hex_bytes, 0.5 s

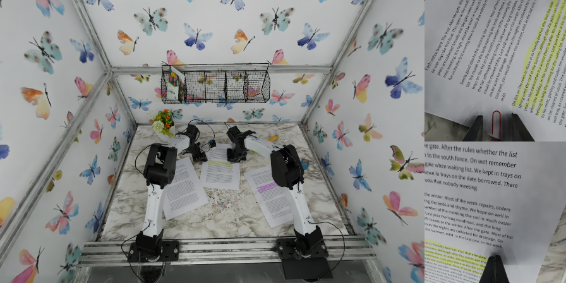R 118 858 556, -17 98 10, 98 17 2, 3. L -40 858 582, 48 87 12, 26 -1 -96, 30. Camera 873, 0 77 63, 100 0 0

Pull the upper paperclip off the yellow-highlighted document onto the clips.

7D181480C8077FA804F9D8067FE7FC7FB8027F5FFF
